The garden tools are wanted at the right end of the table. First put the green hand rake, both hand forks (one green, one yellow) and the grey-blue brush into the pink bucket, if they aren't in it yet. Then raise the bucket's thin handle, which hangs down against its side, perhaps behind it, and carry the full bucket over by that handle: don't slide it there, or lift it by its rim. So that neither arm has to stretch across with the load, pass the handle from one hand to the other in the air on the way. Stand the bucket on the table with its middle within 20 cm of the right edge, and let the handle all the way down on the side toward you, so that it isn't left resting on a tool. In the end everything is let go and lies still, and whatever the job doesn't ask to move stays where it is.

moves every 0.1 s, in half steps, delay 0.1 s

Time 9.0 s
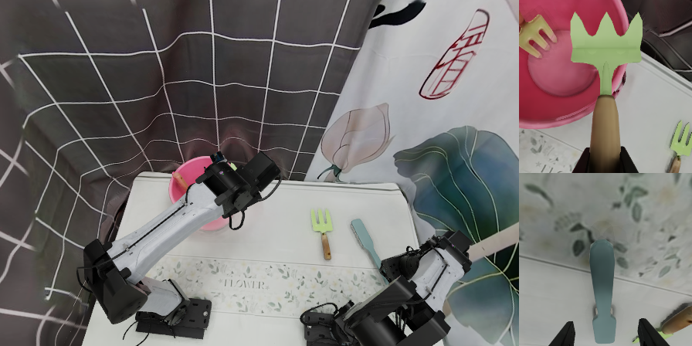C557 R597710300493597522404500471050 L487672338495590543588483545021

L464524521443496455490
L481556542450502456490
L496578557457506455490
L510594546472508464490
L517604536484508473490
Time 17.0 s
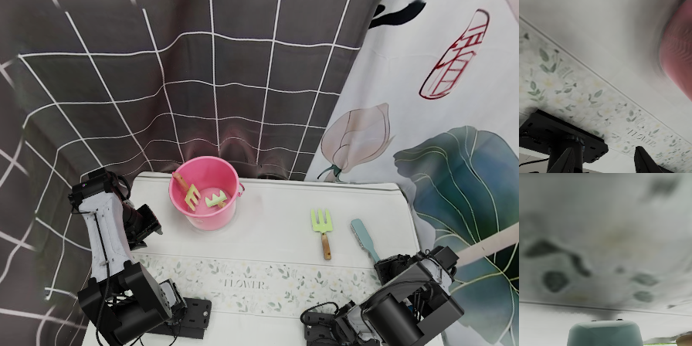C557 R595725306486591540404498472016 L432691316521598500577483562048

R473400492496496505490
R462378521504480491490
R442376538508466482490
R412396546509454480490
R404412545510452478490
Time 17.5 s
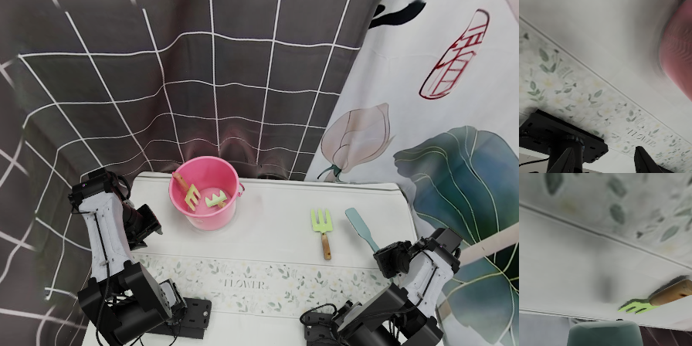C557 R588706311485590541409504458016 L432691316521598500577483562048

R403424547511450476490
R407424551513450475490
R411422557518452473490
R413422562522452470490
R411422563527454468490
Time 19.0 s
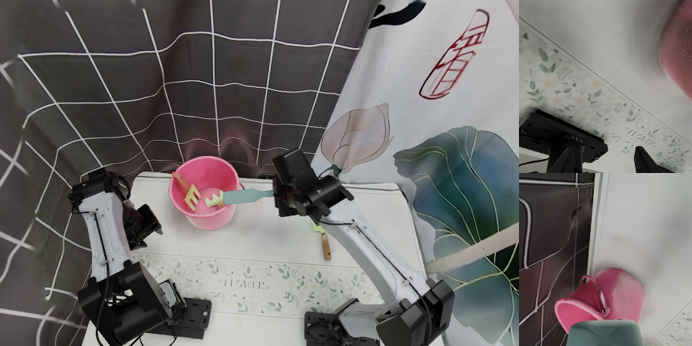C557 R514671343480584551516554417016 L432691316521598500577483562048

R408456569541450442490
R414464565538450438490
R419470560537450436490
R424478554534450432490
R425482550531448431490
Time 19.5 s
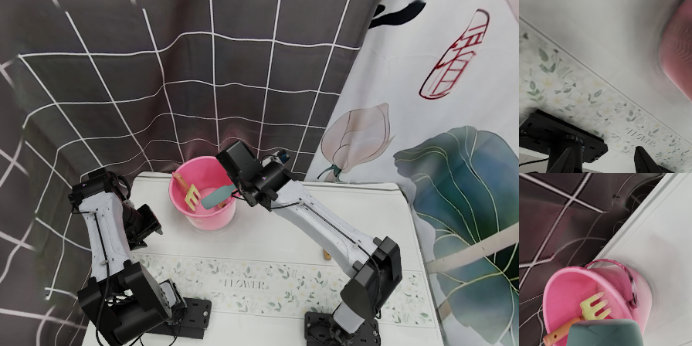C557 R492670352488580559561553441016 L432691316521598500577483562048

R423490549528448432490
R424496547526446433490
R416514541518442440490
R407528537510438448490
R425548541509454465490
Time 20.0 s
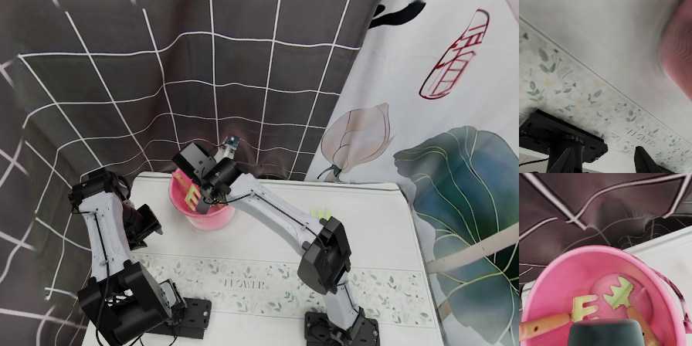C557 R472675359494577563593528475016 L432691316521598500577483562048

R441560544509468480490
R471566526507482490490
R484566512506490496490
R497556503503496497490
R497534501504498500490
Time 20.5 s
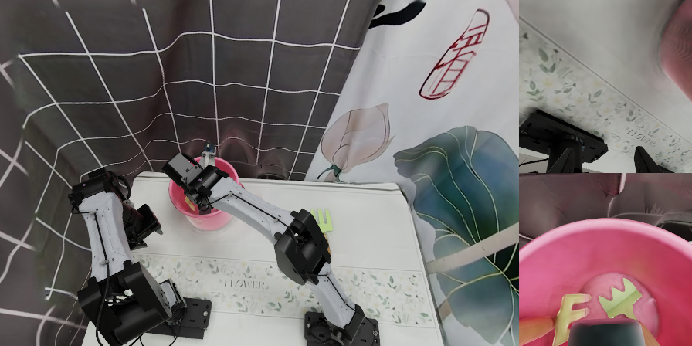C557 R465691361495579561599512491016 L432691316521598500577483562048

R492508503505498502490
R492508503
R492508503
R492508503
R492508503
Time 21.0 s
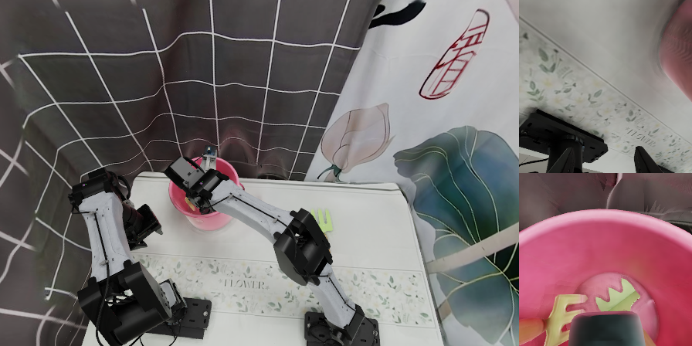C557 R465693361495579561599512492016 L432691316521598500577483562048

R492508503
R492508503
R493508501
R493508501
R493508501501500503519
R493508501501500503519
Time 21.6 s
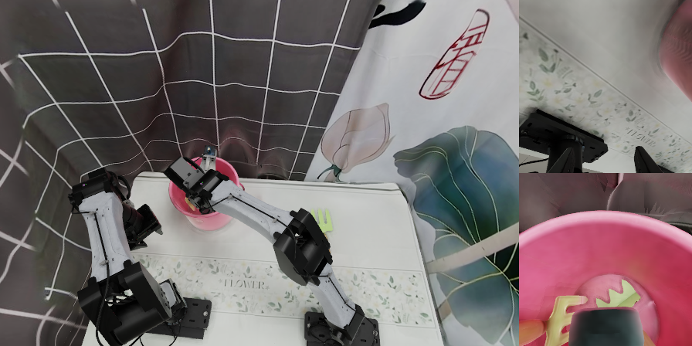C557 R465693361495578562599512492017 L432691316521598500577483562048

R493508501501500503516
R494500504
R498496505
R500498504
R503498503
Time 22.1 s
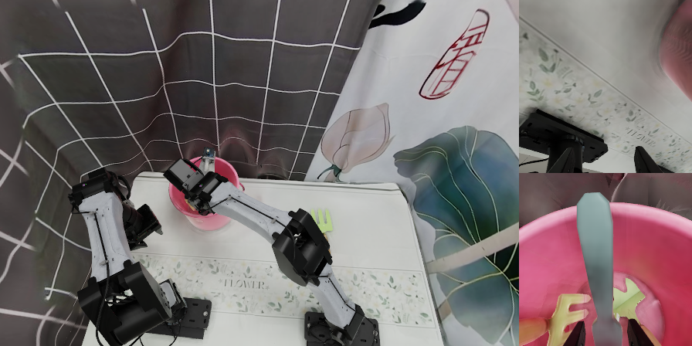C557 R464694361494578562599513493034 L432691316522598500577483562048

R503500503
R512488492498500495500
R522476481493502490500
R525438468494504493500
R526400461498504499500
R557374455501508507500 L510500498499512502500
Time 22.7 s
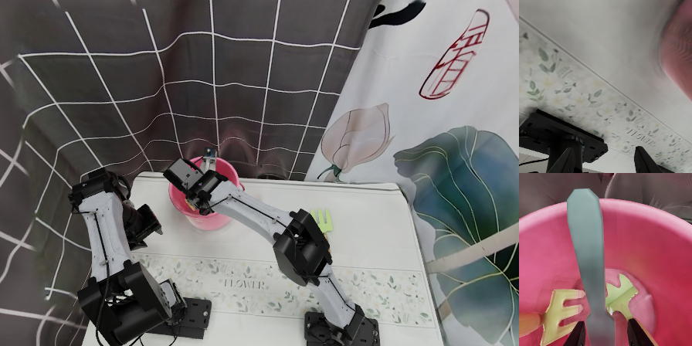C557 R466692359497580560599511492034 L432691316522598500577483562048

R596356451503512512500 L519498497498522504500
R640354451504518515500 L539496496499542508500
R663370452502520516500 L553494495500558511500
R678404459500522515500 L568490495503574512500
R677430461496520514500 L577488495506580511500
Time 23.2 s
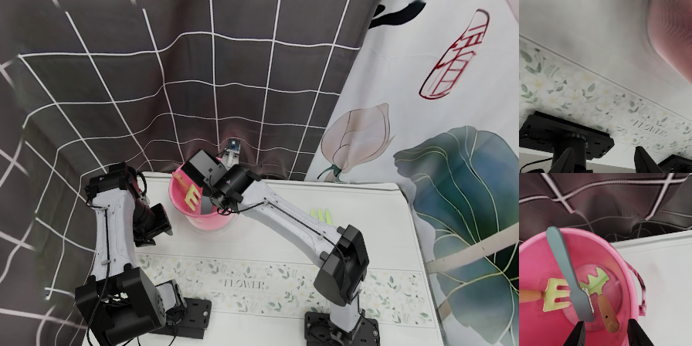C557 R484671350496579561597518484034 L440690316520598494589485543048

R671444455496518514500 L580488496508586512500
R663442452498516514500 L581486499509588510500
R662442450500514515500 L581486505511588509500
R661444447502512516500 L581484510511590509500
R657448447503510517500 L584488513512590508500
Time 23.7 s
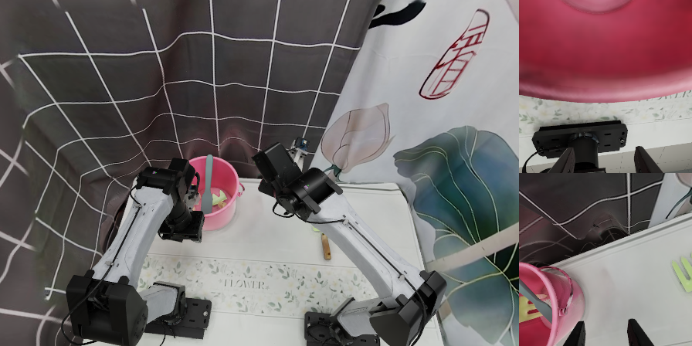C557 R519660344498579562591527468034 L460689314510599487598488484048

R650454444503508517500 L587490517512592508500
R643456445505506518500 L590490518513594506500
R635458446507506518500 L595492523514594504500
R628458448510506517500 L598494526513596501500
R619460450512504516500 L600496527513596499500
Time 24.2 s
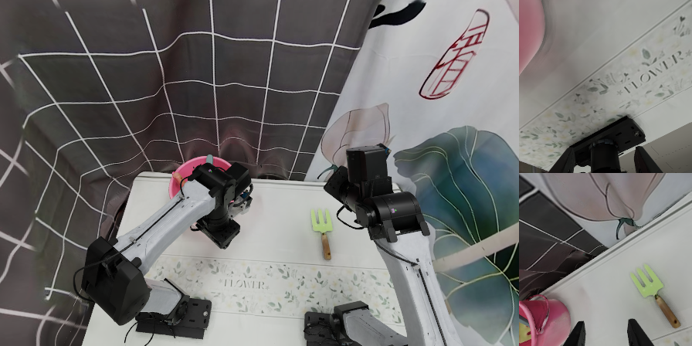C557 R554650337501575566579540453034 L479689313496599485570492429048

R609462452514506513500 L604496527513598499500
R603458456517508512500 L605496525513600499500
R582456462516506507500 L608498524513602499500
R568452469518504504500 L608500524512602499500
R542462479515500500500 L608500524511602500500
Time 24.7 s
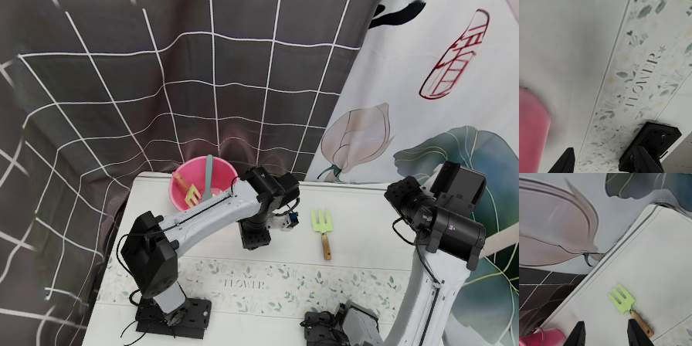C557 R584646329509572569563550441034 L499690314488599493514494401048

R526470485513498501500 L609500525511602500500
R505474489509496500500 L608502522511602500500
R494474495508494497500 L607504519508602501500
R486474496508492497500 L606504517508604501500
R489476495508494497500 L607506515508604501500
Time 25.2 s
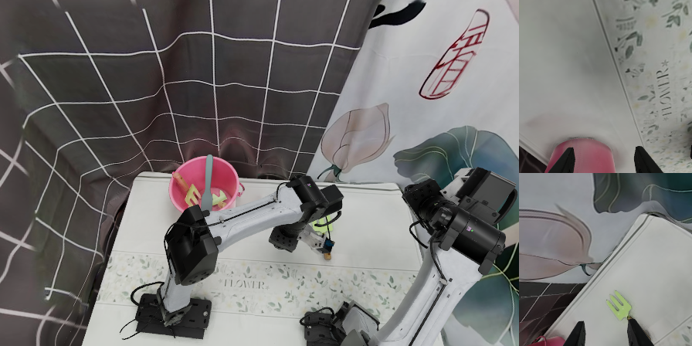C557 R590644327510570571560552440034 L521692316486599504453497412048

R490476493508494497500 L604508513509604504500
R489476495508494497500 L606510512509604504500
R492480494506494496500 L607516515511604505500
R494484495504496495500 L605522514512604503500
R495490496 L605534514513594501500
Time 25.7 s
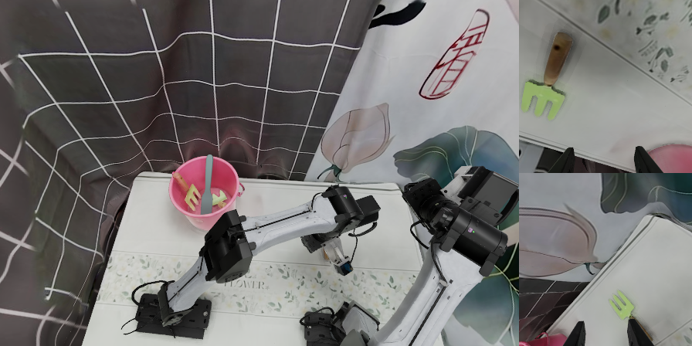C557 R589642327509568573562553443034 L542695317491599515411499455048

R497496497 L608542517513586495500
L586556518511562494500
L562566519509540495500
L531558514507522499500
L513550510504512502500
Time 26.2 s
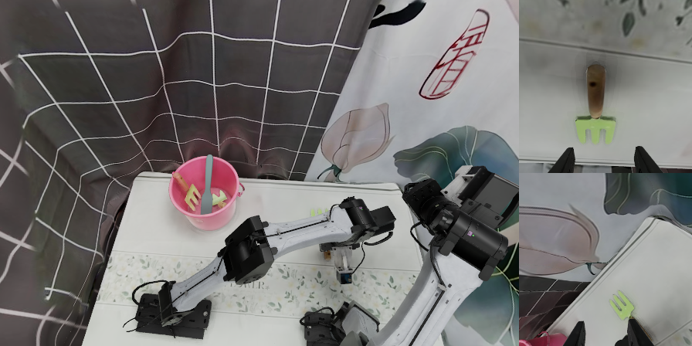C557 R589641327509567574563553444034 L555705318498598520400499495048

L508534508504506502500
L511518509
L514510508
L512510508
L510510507
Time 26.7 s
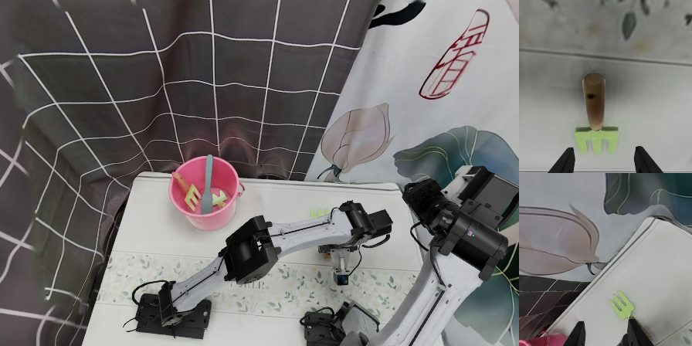C557 R589641327509567574563553444034 L555710318497598520400497497048

L510510507
L508508506
L506504505
L503500503
hold
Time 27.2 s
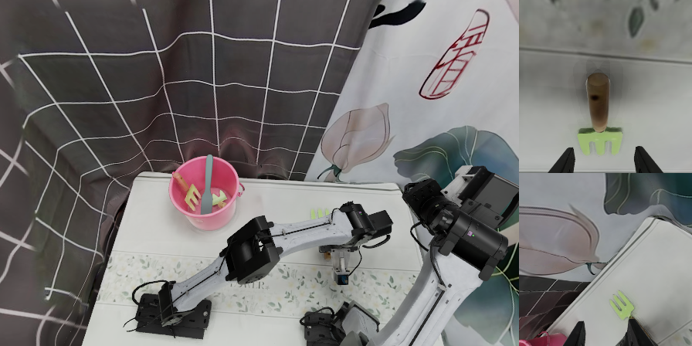C557 R589641327509567574563553444034 L556711319497598521400498498048

hold
hold
L511510505500500496500
L522522510501502492500
L521542512501502494500
L513556510
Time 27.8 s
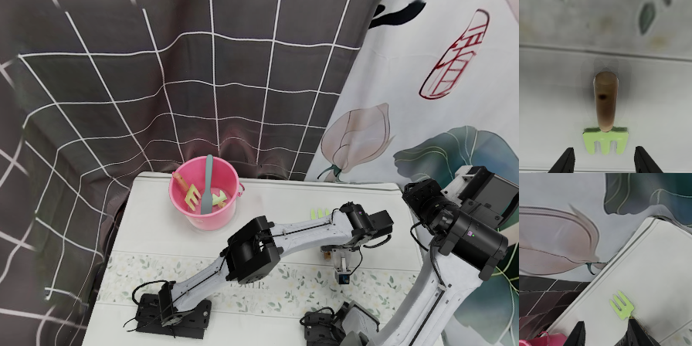C557 R589641327509567574563553444034 L558712320500597522400500499048

L508558508
L504540506
L503528508
L499522508498498499500
L495524506
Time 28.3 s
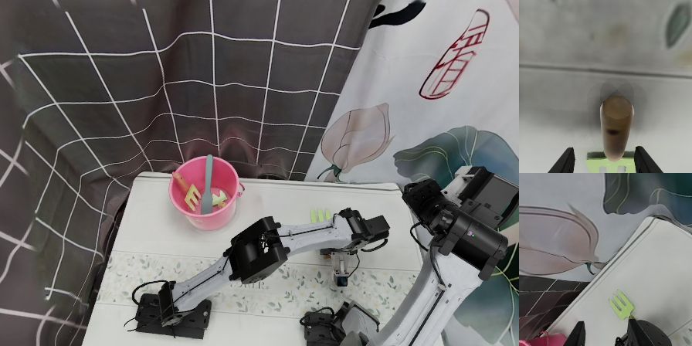C557 R589641326509567573563553444034 L560720320500597523400500501048

L492526508
L490526507
L489524506498498504500
L490522507
L489522506498498504500
